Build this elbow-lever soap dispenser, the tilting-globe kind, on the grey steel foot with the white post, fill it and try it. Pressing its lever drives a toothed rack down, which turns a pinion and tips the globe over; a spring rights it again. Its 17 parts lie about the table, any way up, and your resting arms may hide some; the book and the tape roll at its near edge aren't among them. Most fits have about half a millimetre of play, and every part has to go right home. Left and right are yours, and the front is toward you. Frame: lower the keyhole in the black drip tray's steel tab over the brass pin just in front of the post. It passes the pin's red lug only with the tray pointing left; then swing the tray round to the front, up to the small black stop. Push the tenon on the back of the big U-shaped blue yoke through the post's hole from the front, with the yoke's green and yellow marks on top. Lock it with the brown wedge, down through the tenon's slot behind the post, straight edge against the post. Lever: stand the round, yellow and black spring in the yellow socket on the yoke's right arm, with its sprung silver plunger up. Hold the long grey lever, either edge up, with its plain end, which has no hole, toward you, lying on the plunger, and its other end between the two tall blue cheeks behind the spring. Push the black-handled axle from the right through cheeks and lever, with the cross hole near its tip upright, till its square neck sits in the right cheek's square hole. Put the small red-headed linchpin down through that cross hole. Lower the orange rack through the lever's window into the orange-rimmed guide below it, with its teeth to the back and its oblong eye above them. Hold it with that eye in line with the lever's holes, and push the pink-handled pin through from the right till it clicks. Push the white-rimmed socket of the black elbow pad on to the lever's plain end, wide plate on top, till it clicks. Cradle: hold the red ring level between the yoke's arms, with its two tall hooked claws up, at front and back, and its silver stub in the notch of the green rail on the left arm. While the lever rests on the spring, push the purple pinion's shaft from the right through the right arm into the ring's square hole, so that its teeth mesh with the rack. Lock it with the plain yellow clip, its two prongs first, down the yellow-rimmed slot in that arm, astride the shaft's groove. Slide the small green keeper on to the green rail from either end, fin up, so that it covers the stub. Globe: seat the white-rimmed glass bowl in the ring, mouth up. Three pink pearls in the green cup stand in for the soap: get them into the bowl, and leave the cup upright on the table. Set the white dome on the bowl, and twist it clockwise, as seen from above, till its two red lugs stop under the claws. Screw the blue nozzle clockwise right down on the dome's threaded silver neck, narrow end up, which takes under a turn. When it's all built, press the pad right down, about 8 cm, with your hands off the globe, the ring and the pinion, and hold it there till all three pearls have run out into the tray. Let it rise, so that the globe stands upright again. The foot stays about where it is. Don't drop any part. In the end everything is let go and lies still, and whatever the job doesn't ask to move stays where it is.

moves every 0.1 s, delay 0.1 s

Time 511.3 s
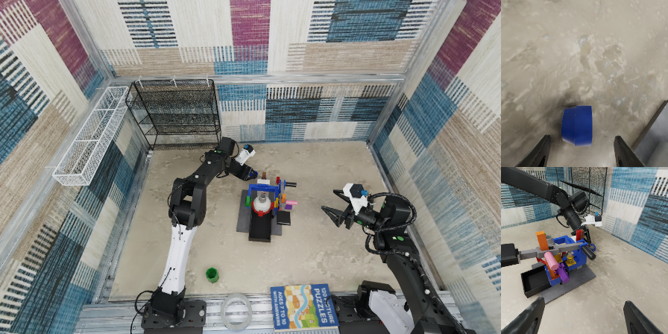C552 R560674352426519564566501575073 L497723413561576524566469431058

L505508506
L503507505
L501505504
L499503503
L499502503
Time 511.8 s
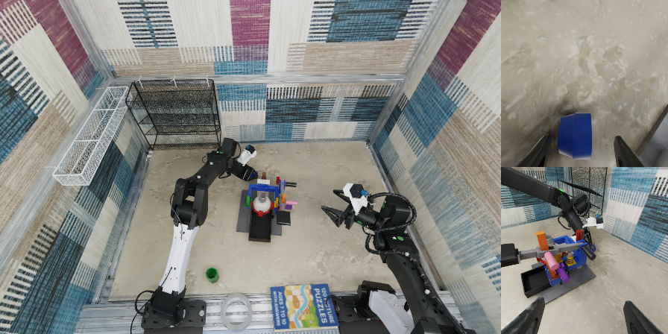C552 R560674352426519564566501575073 L498725413561575524565468431058

L499503503
L499503503
L498503502
L498503502
L498504501
L498504500
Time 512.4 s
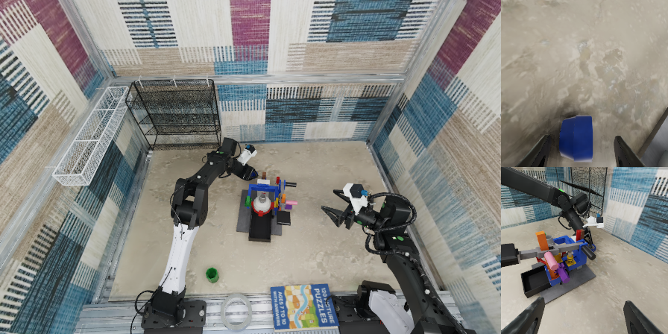C552 R560674352426519564566501575073 L499725414562575525565469431058

L498503500
L498501500
hold
hold
L499501500500499500460
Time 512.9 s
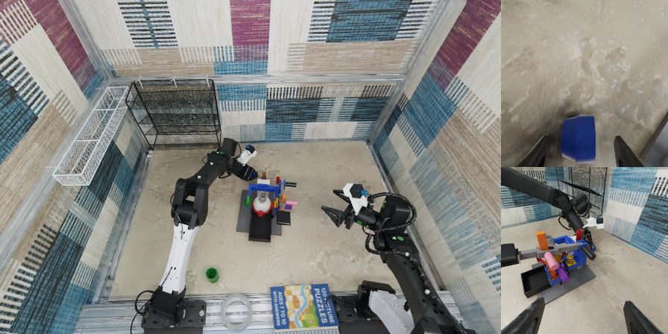C552 R560674352426519564566501575073 L498725414561575525566470431058

L499501499500499500460
L499501499500500500461
L499501498499500500474
L499501497499500501474
L499501497499500501474
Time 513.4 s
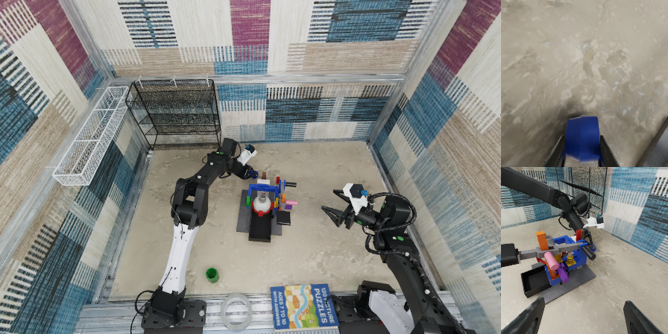C552 R560674352426519564566501575073 L498725415561575526566470431027

L499501497
L499501497
L499501497
L499501497
L499501497
L499501497
L499501497
L499501497
L499501497
L499501498
L499501498
L499501498
L499501498
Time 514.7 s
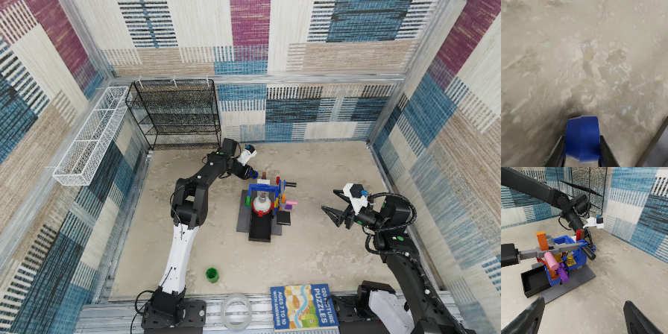C552 R560674352426519564566501575073 L498725415561575526566470431027

hold
hold
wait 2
L500493500
L500485501
L500475500499499499490
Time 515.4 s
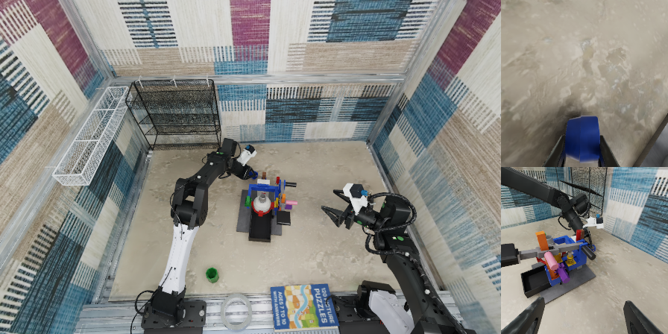C552 R560674352426519564566501575073 L498725414560576524567469432027

L499466501499498498490
L496456498496494494490
L492445496493490490490
L490437495492486486490
L489433494492484484490
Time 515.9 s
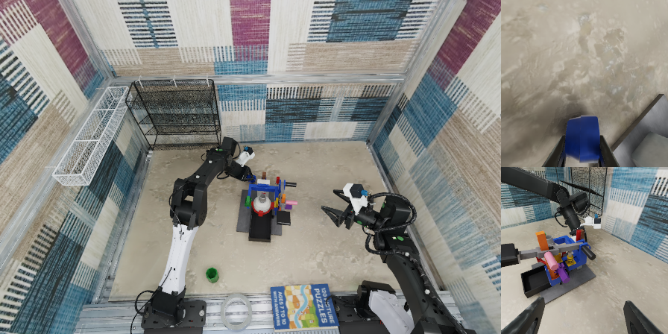C552 R560674352426519564566501575073 L495721407557581516572460443027

L487437492490483482490
L488444491489483482490
L490450489487483482490
L492453487487483482490
L492452486487483482490
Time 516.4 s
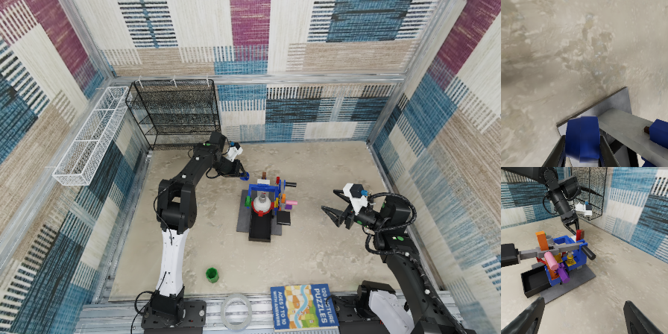C552 R560674352426519564566501575073 L487708399561578513578444471027

L492451485488484482490
L493451486488484481490
L493453485488484482490
L493455484487483482490
L494456483487483482490
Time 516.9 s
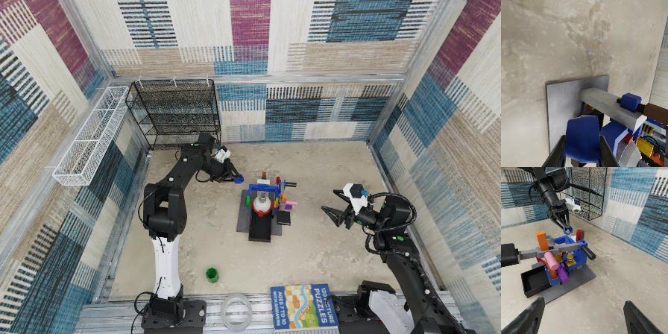C552 R560674352426519564566501575073 L482699389567574509574433503027

L494457483487484482490
L494458483487484482490
L495460483486484482490
L495462481486484482490
L496463481486484482490
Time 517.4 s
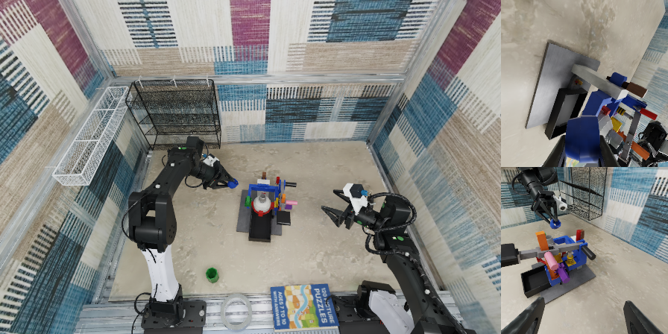C552 R560674352426519564566501575073 L478692379572569508564430532027

L496464481486485482490
L496465482485485483490
L496466482485485483490
L497469481484485483490
L498470480484485482490
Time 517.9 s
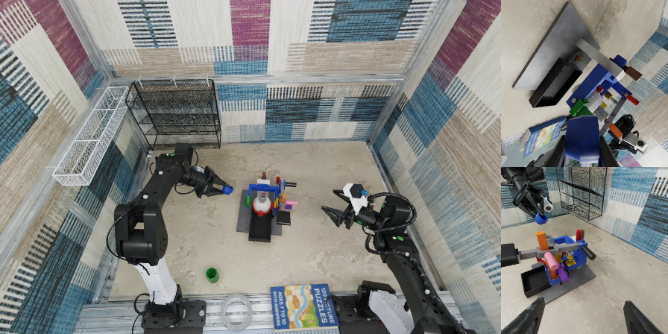C552 R560674352426519564566501575073 L474686368577563506548435560027

L498471481484485482490
L498472482484485482490
L498473483484485482490
L499474484484485482490
L499476485483486482490
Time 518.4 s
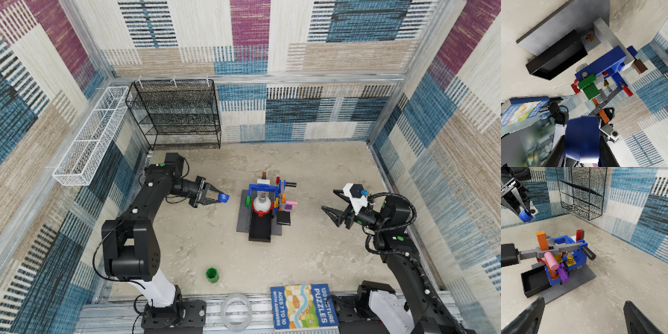C552 R560674352426519564566501575073 L472682357583555507525451583027

L500477486483486482490
L499479487482486482490
L500481487482486481490
L499482490482486481490
L499483492482486481490
